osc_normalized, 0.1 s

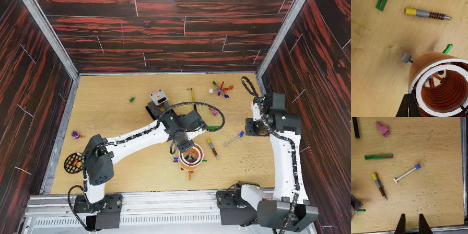R 238 -340 230, 37 -3 -93, -6 -100 1, 16. L 215 -72 145, 13 -24 -96, -88 -47 -1, 4. Camera -108 -8 936, 50 -3 -86, -3 -100 1

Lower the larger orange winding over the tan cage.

[0.000, 0.000, 0.000, 0.000, 0.000, 0.000, 0.66, 0.006, 0.000, -0.017, -0.001, -0.002, 0.026, 1.00]
